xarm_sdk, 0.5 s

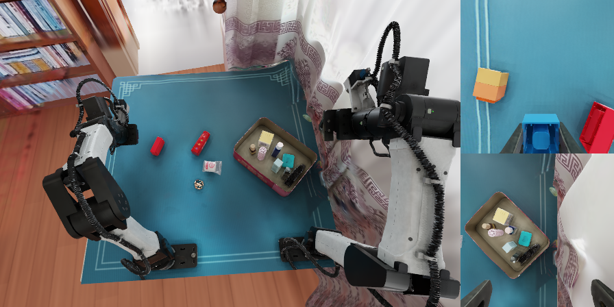R 273 -267 307, 46 3 -89, 1 -100 -3, 94. L 404 359 74, 42 2 -91, 1 -100 -2, 31. Camera -2 19 816, 39 -1 -92, -6 -100 -1
right.set_servo_cartesian([273.0, -266.6, 306.5, -177.9, -27.1, -0.4])
right.set_gripper_position(850)
left.set_servo_cartesian([404.3, 358.8, 73.7, -178.7, -24.9, -0.1])
left.set_gripper_position(276)

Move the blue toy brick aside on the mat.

right.set_servo_cartesian([273.0, -266.5, 306.6, -177.8, -27.1, -0.4])
left.set_servo_cartesian([442.9, 341.1, 50.5, -180.4, -24.6, -7.9])
left.set_gripper_position(182)
